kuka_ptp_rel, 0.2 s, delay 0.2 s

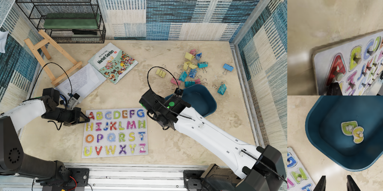R joints 46 89 70 -66 20 70, 241 -137 122, 28 -18 -94, -42 -91 5, 27. L joints 11 97 46 -45 39 9, 248 243 18, 3 -65 -76, 6 -76 65, 0. Camera 47 -41 791, 40 2 -92, 2 -100 -1

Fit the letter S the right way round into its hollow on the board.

R: PTP_REL {A1 -3.07, A2 2.00, A3 1.68, A4 -1.82, A5 -0.57, A6 5.31}
R: GRIP(27.8)
